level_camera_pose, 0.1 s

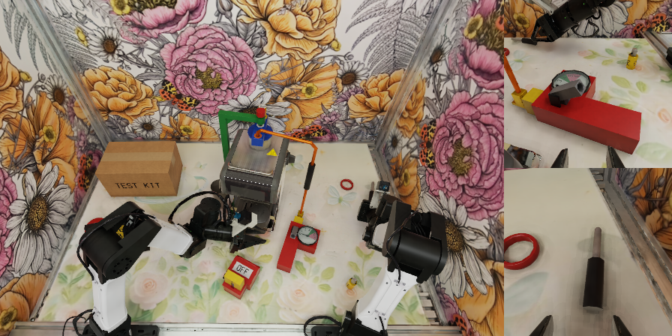R 413 843 533, 23 51 83, 96 0 -27, 44. L 21 787 384, 97 25 -2, -2 0 -100, 30. Camera 883, 0 77 64, 100 1 0
R603711383523551583596500473044 L505697346597525498498500400030

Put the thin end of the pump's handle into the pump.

R606711386528550582595500467044 L505697346597526499499500400030
